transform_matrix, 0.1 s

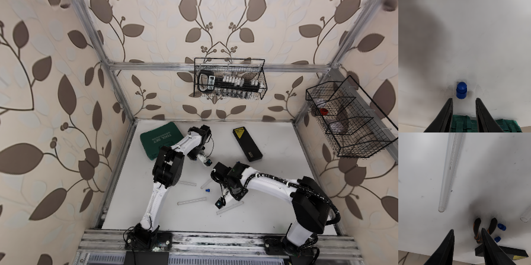R 213 -87 72, 14 -15 -98, 73 68 0, 36. L 435 130 29, 12 19 -97, -78 62 3, 31. Camera -98 69 918, 63 3 -78, 2 -100 -1
right matrix: -0.666 0.733 0.139 0.213 0.717 0.680 -0.153 -0.087 -0.207 -0.002 -0.978 0.072; gripper: 0.036
left matrix: -0.613 -0.781 0.119 0.435 -0.757 0.624 0.194 0.130 -0.226 0.029 -0.974 0.029; gripper: 0.031

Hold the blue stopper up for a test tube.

right matrix: -0.665 0.733 0.140 0.213 0.717 0.680 -0.153 -0.087 -0.208 -0.002 -0.978 0.072
left matrix: -0.630 -0.760 0.158 0.437 -0.738 0.649 0.183 0.127 -0.241 -0.001 -0.970 0.043; gripper: 0.032
